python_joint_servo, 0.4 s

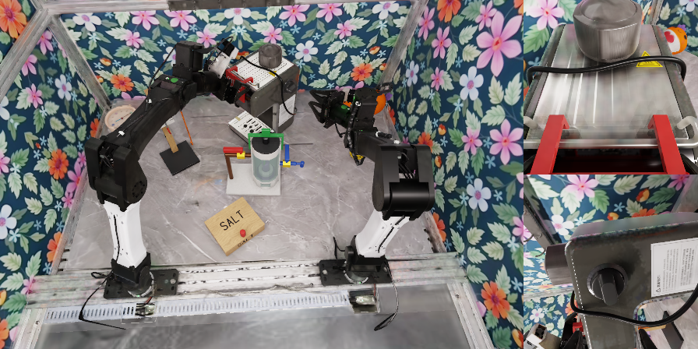R joints -4 96 55 32 -42 89, 476 -224 233, 77 62 -14, -16 -2 -99, 35. L joints -24 115 112 -25 23 12, 513 12 285, 58 -67 -47, -76 -66 -1, 89. Camera -188 -35 875, 53 -2 -85, -5 -100 -1
right.servo_j([-0.069, 1.672, 0.957, 0.566, -0.727, 1.558])
right.gripper.move(0.035)
left.servo_j([-0.413, 2.012, 1.948, -0.433, 0.404, 0.207])
left.gripper.move(0.089)

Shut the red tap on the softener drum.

right.servo_j([-0.155, 1.547, 1.183, -0.299, -0.692, 1.289])
right.gripper.move(0.036)
left.servo_j([-0.408, 1.973, 1.909, -0.449, 0.411, 0.215])
left.gripper.move(0.091)
